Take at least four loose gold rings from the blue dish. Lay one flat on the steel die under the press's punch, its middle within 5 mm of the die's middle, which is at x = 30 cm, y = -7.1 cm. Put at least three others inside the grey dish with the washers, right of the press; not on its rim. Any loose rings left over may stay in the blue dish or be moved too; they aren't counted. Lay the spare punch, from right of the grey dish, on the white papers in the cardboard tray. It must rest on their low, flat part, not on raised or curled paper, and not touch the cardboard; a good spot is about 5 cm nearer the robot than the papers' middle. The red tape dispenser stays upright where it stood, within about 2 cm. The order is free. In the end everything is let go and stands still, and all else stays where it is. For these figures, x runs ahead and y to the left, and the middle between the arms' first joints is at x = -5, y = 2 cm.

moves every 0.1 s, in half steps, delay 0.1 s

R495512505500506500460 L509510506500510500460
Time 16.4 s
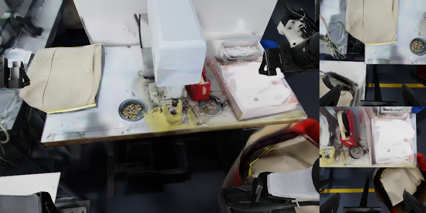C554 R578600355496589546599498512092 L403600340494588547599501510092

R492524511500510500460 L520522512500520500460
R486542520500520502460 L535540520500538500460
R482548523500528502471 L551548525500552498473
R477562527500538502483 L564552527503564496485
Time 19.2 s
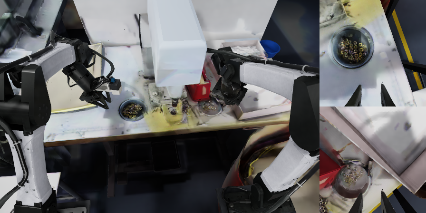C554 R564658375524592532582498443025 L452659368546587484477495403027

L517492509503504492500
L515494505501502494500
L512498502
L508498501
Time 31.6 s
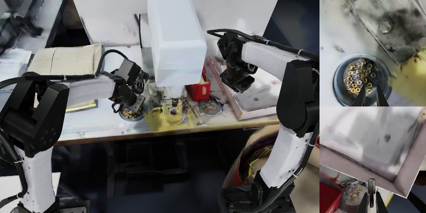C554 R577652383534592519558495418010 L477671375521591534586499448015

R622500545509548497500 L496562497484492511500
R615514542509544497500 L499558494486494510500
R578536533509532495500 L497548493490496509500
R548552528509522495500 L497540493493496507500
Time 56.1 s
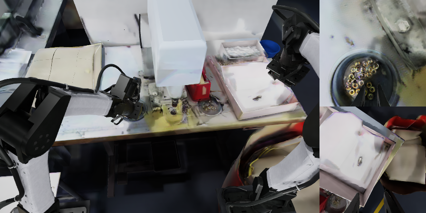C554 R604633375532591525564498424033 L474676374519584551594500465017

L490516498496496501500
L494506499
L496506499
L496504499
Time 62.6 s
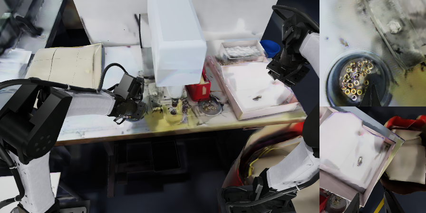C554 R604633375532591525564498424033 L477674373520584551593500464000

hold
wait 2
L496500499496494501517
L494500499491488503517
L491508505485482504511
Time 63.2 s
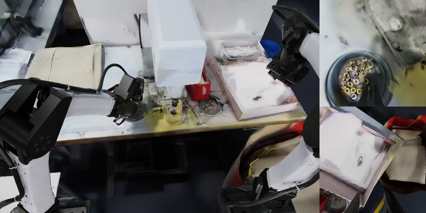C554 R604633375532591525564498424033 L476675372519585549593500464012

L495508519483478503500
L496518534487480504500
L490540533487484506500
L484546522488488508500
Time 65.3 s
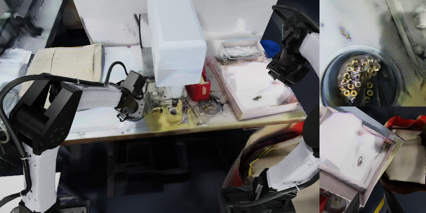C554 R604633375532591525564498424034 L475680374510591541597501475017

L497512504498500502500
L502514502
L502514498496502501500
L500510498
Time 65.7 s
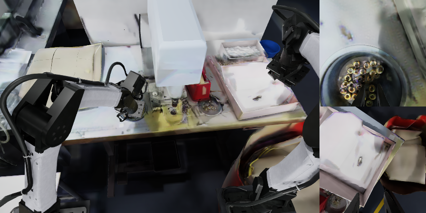C554 R604633375532591525564498424034 L474682375509592539597501475017

hold
hold
L503502496
hold
L503502496
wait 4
L500500498500500500495
L500500498500500500495
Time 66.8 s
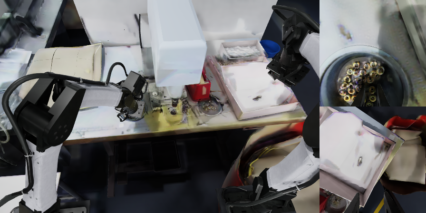C554 R604633375532591525564498424034 L474682375509592539597501475016

L500500498500500500495
L500500498500500500495
L500500498500500500495
L500500498500500500495
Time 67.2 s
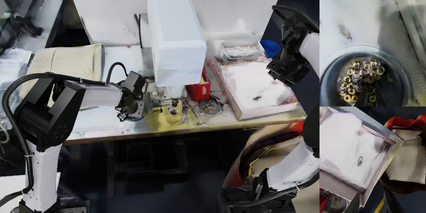C554 R604633375532591525564498424034 L474682375508592539597501475011

L500500498500500500495
L500480500504500499495
L500462500507500495507
L499420496511500496500
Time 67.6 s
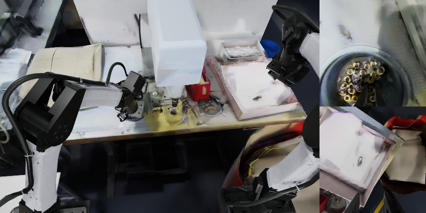C554 R604633375532591525564498424034 L474682375508592539597501475010

L496380489515502494500
L507360473537502488500
L518366454553504485500
L525412427559504486500
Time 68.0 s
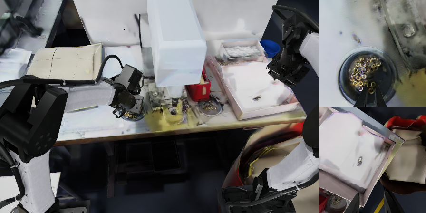C554 R604633375532591525564498424034 L474668373514586548597499475011

L529450414557502487500
L533478412555498489500
L538486417557494489500
L567490438546492492500
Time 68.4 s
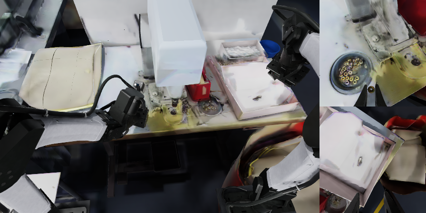C554 R604633375532591525564498424034 L484660361527562574594498467011

L586498458533488497500
L604512483518486499500
L619508502514486498500
L630492522509488493500
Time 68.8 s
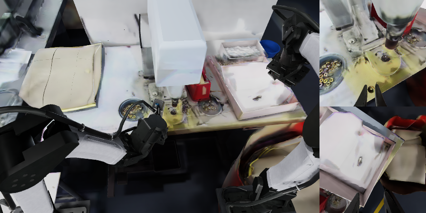C554 R604633375532591525564498424034 L505663354529549582594503465011

L631492526503490494500
L633498531497492495500
L637498531495496495500
L634496547493498493500
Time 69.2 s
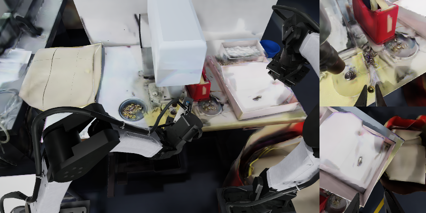C554 R604633375532591525564498424034 L527666359526553581594505466011

L627494562491498492500
L614494582491498490500
L601494596492498488500
L568520587493498493500
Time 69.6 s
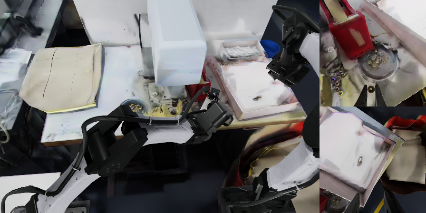C554 R604633375532591525564498424034 L546667368526558577594504465011

L540544574493496495500
L520556540494498499500
L513556518
L507528507
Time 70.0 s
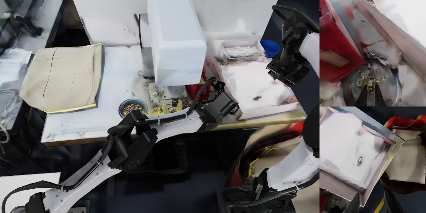C554 R604633375532591525564498424034 L553675378525561575594503466011

L507502507
L505494507
L505494507
L503494507
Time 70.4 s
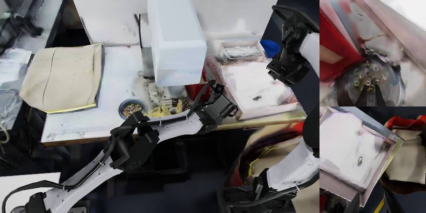C554 R604633375532591525564498424034 L553678378526562574594503465011

L503494507
L501496506
L501498504
L499498504
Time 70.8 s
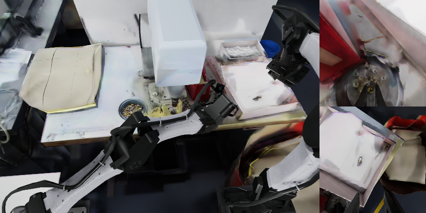C554 R604633375532591525564498424034 L554677378526561575594502465011

L497500504
L497498504
L497498504
hold
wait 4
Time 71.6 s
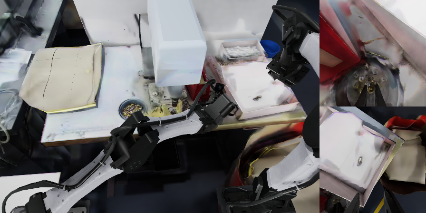C554 R604633375532591525564498424034 L554677379527560575594501466011

L498500500500498502514
L498500500500498502507
hold
L498504498
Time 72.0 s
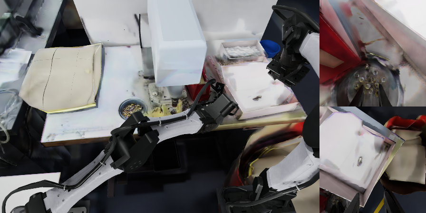C554 R604633375532591525564498424034 L554677379526560575594501467019

L500504498
L500504498
hold
L496480489
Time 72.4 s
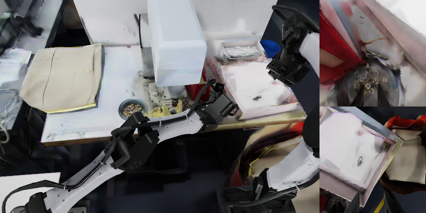C554 R604633375532591525564498424034 L554677379525561575594502467018

L493460479
L473444445
L456422413
L433418391
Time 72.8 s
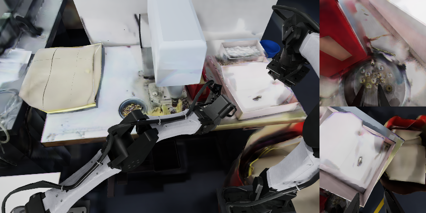C554 R604633375532591525564498424034 L549677377523562575595504468018

L425418380501504494500
L403430392501504494500
L383440413501504494500
L370452431
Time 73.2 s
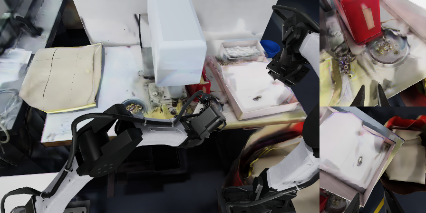C554 R604633375532591525564498424034 L534670360523563574594504467018

L363462436500504498500
L360468452498506500500
L355472471498508502500
L353474495495512503500
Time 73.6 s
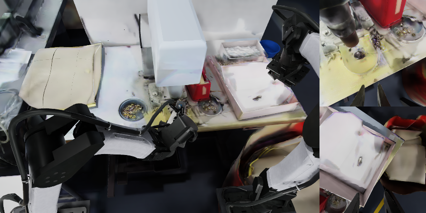C554 R604633375532591525564498424034 L508666350523563574595503468018

L353482504493518505500
L382492516482532513500
L409502523472546522500
L451508526465558527500
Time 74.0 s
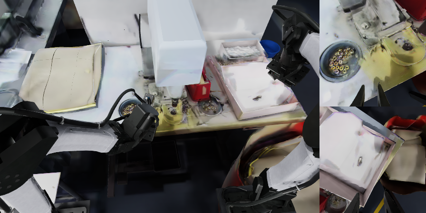C554 R604633375532591525564498424034 L485666355520571568594507466018

L486496532466566523500
L517486543469568517500
L517502541466568519500
L514514537466564519500
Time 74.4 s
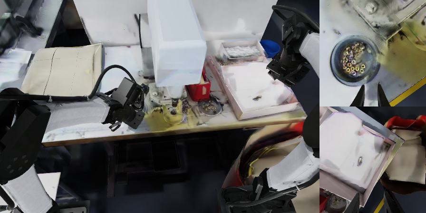C554 R604633375532591525564498424034 L476668362518588544582511444018

L512514539469560515500
L510522536472550511500
L506532536474542510500
L506542523481530505500
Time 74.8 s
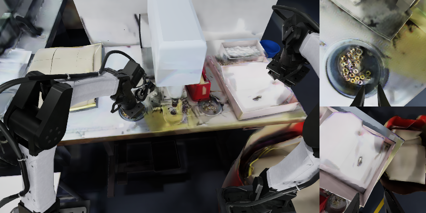C554 R604633375532591525564498424034 L475674369512598517564505424018

L506544513488520500500
L508524499492514497500
L509504495497510495500
L511492498499506494500
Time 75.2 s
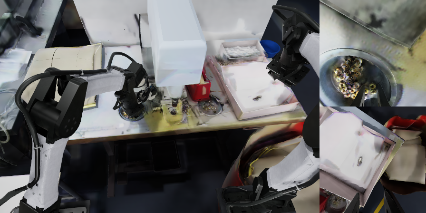C554 R604633375532591525564498424034 L474681371510599511560503420018

L511490498499506492500
L511490498499506492500
L511490498499506492500
L508492499499504494500
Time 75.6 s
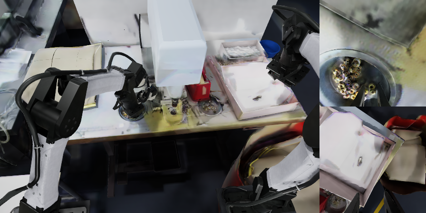C554 R604633375532591525564498424034 L474681371510599510558502419018

L506492501
L504492501
L502492500
L502492502
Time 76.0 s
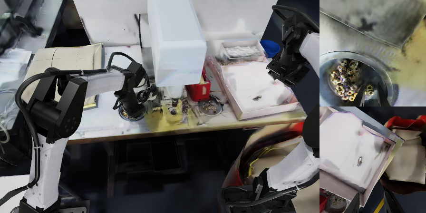C554 R604633375532591525564498424034 L475681371513599509557500418018

L500494502
L500494502
L500494502
L500494502
L500494502
L500494502
L500494502
L500496502
L500496502
L500496502
L500496502
L500496502
L502496500
L500496500
L499498504
L495502505
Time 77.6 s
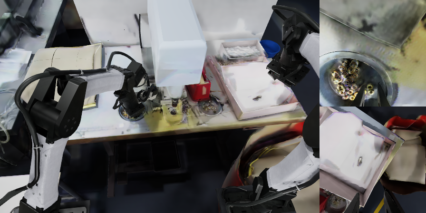C554 R604633375532591525564498424034 L475680371513599509557500418018

L495508505500498502500
L495514503
L498518502498498502500
L496524499
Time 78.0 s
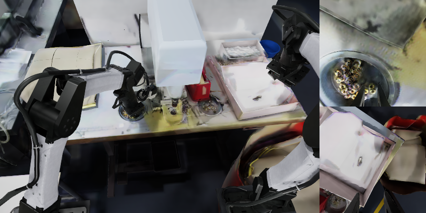C554 R604633375532591525564498424034 L475680371513599510558500418018

L496524499
L496524499
L497524495495500503500
L497524495495500503500
L497524495495500503500
L497524495495500503500
L497524495495500503500
L497524495495500503500
L496522497
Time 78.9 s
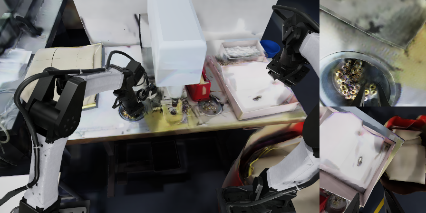C554 R604633375532591525564498424034 L475680372513599510558500418018

L498514498
L500506500
hold
hold
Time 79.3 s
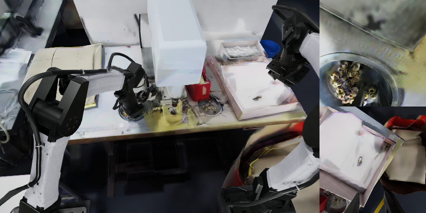C554 R604633375532591525564498424034 L474683371512599509558500418018

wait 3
L500500500500500500495
L500500500500500500495
L500500500500500500495
L500500498500500500495
L500500498500500500495
